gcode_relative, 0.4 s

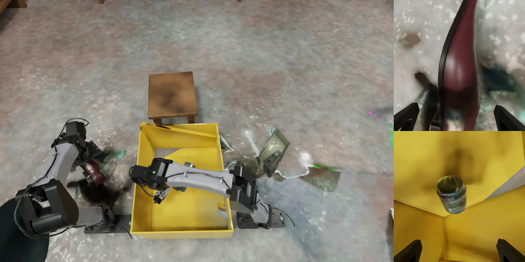R 171 25 161, 43 -19 -88, 55 83 9, 88. L 262 457 112, 13 41 -90, 73 -65 -19, 92. Camera -84 -45 945, 50 -1 -87, -3 -100 0

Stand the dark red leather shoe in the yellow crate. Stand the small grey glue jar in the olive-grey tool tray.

T1 G91 G1 X-1.2 Y-4.5 Z-12.1 A-1.7 B0.6 C0.7 S88.2
